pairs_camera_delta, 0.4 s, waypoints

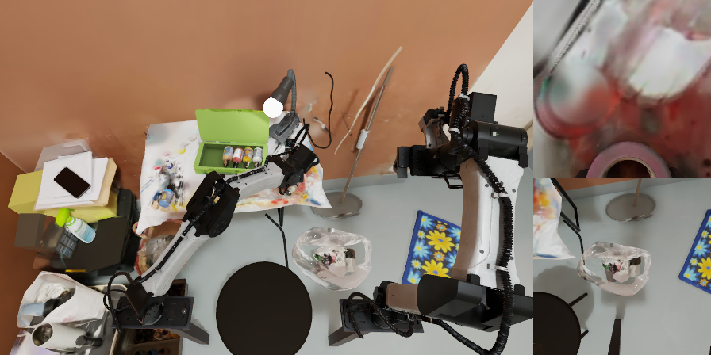R 359 -24 673, 3 12 99, 100 4 -4, 94. L 76 -27 1038, 1 -13 99, 100 3 -1, 42. Camera 855, -2 -57 -82

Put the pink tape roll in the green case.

R: position x=+0 y=+0 z=+0 | L: position x=-60 y=-26 z=-82 rotation rx=+2.0 ry=+1.1 rz=-1.7 grip=-11
